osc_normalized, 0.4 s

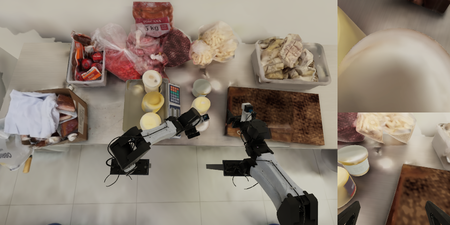R 295 -266 127, 91 13 -40, 14 -99 1, 94. L 233 -48 50, 22 -50 -84, -95 -31 -6, 95. Camera 16 89 954, 30 1 -95, 1 -100 -1

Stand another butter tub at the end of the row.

[0.000, 0.000, 0.000, 0.000, 0.000, 0.000, -0.99, -0.090, 0.195, 0.135, 0.018, 0.017, -0.011, -1.00]
